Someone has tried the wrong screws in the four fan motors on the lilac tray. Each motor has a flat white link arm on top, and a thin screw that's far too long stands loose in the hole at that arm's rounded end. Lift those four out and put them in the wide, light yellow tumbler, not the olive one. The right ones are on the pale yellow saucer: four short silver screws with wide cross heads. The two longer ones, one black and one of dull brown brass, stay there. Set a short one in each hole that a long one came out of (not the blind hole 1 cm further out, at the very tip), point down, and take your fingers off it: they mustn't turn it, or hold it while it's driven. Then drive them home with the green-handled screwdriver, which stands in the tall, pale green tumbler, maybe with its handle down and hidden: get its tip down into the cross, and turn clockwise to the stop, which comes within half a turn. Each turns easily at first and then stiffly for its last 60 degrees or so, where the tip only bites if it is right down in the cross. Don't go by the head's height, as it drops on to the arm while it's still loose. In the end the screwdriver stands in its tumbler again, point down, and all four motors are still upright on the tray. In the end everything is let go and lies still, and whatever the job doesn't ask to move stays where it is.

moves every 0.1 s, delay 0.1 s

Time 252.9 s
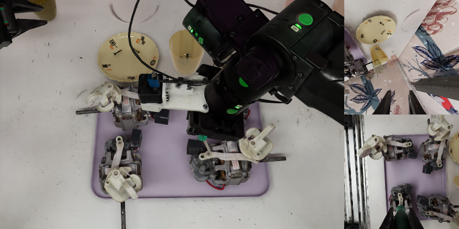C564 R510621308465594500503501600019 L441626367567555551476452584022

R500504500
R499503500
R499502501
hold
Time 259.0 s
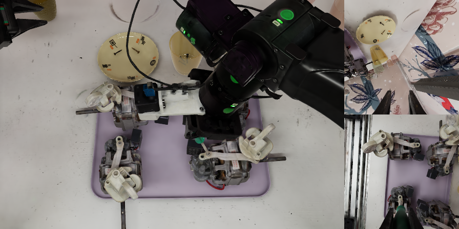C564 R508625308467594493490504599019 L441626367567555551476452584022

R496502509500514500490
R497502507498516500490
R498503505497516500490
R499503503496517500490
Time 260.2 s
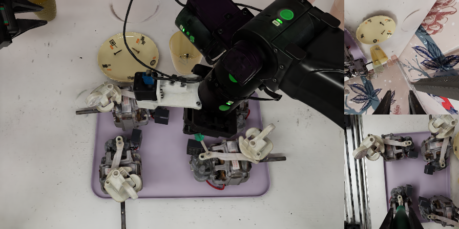C564 R508625310467594496504505600019 L441626367567555551476452584022

R513511494498498493490
R515512496497504491490
R517514497497508490490
R516513496497508490490
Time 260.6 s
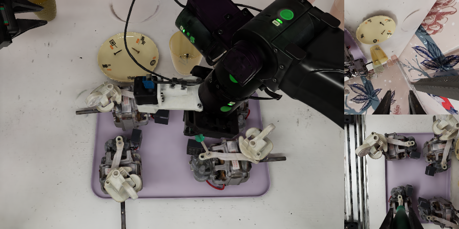C564 R508625309467594496500505600019 L441626367567555551476452584022

R515513496497507491490
R515513496497505491490
R515513495497504492490
R515513495497503492490
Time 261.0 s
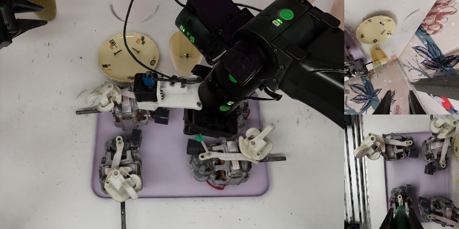C564 R509625310467594496504505600019 L441626367567555551476452584022

R515513495497503491490
R514512495497503492490
R514512495497503492490
R519512494497502496490
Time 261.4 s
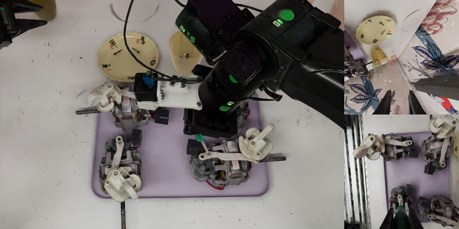C564 R509625310467594497504505600019 L441626367567555551476452584022

R524511493498501499490
R527510493499501505490
R527510494499500508490
R525509494501498510490
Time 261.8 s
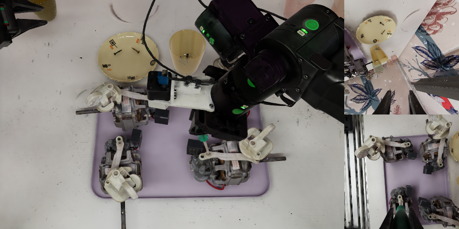C564 R512624309458591499506504600019 L441626367567555551476452584022

R522509494501497511490
R523511496502500510490
R524512498502503510490
R521515497500511503490
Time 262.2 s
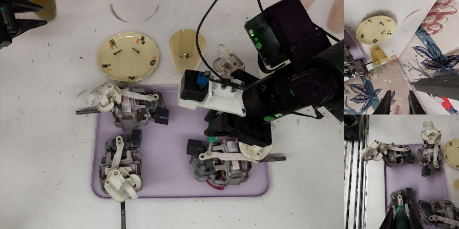C564 R518623308442581502506502600019 L441626367567555551476452584022

R518518497498517497490
R515519498496524492490
R515520500494529491490
R516521500494532490490
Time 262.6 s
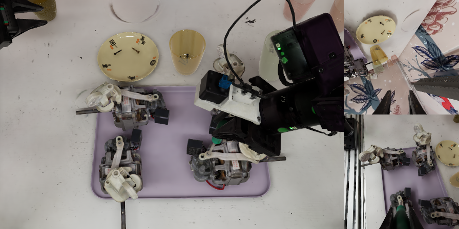C564 R520622308437577512518500598019 L441626367567555551476452584022

R517522501493534490490
R519523501493535490490
R521523502493536490490
R522524500493535490490
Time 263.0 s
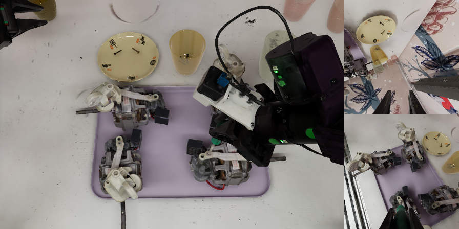C564 R520622308442577527543501590019 L441626367567555551476452584022

R523524499493534490490
R523524499494533490490
R524524498494533490490
R524524497495532490490
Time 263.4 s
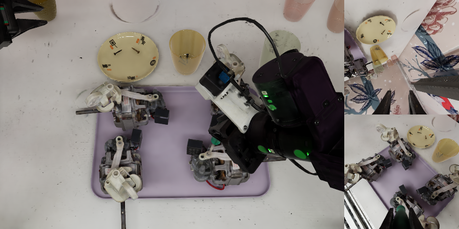C564 R521622308451577540565502576019 L441626367567555551476452584022

R524523497495532490490
R524522497495532490490
R523522497495532490490
R523520496495531490490
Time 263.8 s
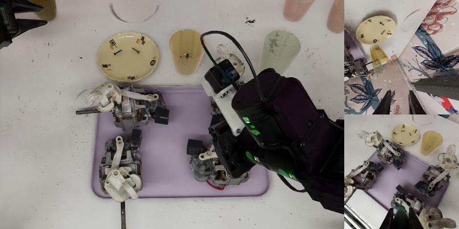C564 R521622308462577551582503556019 L441626367567555551476452584022

R523518496495531491490
R500500500500500500490
R500500500500500500490
R499501498500497500490
